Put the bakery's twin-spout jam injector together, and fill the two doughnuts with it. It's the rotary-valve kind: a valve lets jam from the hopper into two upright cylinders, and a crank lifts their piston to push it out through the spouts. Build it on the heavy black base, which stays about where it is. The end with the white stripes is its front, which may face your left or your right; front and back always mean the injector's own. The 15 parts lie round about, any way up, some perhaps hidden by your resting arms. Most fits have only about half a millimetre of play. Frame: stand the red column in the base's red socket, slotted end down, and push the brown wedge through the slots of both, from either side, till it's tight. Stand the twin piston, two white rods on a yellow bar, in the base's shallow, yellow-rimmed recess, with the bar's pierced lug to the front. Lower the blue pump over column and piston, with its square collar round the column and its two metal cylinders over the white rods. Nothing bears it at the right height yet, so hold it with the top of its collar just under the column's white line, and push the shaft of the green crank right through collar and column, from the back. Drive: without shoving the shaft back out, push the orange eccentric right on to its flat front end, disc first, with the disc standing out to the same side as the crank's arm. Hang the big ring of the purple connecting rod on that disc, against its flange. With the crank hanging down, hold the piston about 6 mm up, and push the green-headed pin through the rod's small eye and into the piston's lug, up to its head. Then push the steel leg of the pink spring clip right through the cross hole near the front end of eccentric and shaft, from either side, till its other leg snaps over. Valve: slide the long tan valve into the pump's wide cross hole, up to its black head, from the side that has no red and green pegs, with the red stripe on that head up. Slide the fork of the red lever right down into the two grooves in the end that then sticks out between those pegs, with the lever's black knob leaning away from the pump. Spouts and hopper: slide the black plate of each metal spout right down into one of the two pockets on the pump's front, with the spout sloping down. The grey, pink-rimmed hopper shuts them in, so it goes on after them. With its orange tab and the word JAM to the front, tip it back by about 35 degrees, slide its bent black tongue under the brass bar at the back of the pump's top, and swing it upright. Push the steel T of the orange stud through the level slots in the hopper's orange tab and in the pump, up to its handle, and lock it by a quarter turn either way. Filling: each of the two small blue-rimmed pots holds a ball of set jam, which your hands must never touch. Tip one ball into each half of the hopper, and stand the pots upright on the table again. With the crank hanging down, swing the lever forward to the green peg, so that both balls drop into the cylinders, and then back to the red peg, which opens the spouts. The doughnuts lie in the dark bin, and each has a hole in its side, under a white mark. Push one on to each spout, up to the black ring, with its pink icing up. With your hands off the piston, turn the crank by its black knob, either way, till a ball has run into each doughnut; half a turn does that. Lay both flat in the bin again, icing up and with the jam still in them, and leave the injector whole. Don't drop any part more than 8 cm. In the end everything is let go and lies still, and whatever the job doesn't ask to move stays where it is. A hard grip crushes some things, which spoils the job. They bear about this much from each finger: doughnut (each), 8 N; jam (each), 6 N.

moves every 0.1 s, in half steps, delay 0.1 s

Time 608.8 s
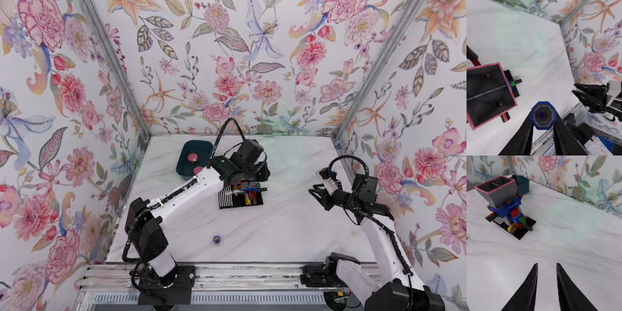C551 R580676352449557564578500563027 L531659358559570541581444481028

L474532538477458510490
L475530534480462507490
L477526533483464508490
L478524534485464507490
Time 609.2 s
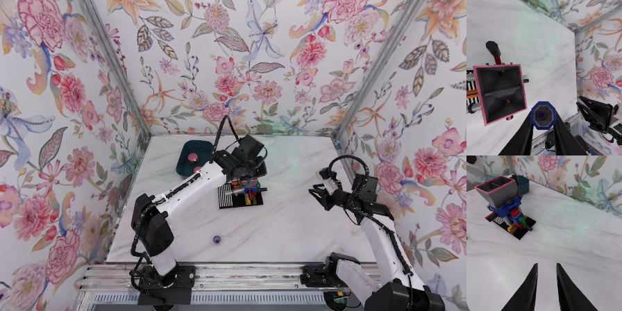C551 R580676352449557564578500563027 L528661362550575543583444500028

L485522529489472506490
L485526527490474507490
L487524525492476506490
L488524527492476506490
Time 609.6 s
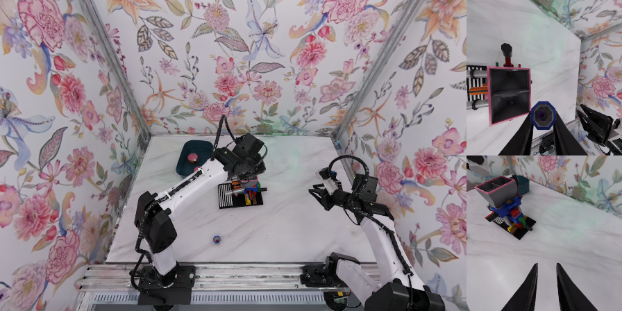C551 R580676352449557564578500563027 L526662365546577544583445511028

L487524530493476508490
L487524530493476508490
L491520524493480508490
L491518517495486506490
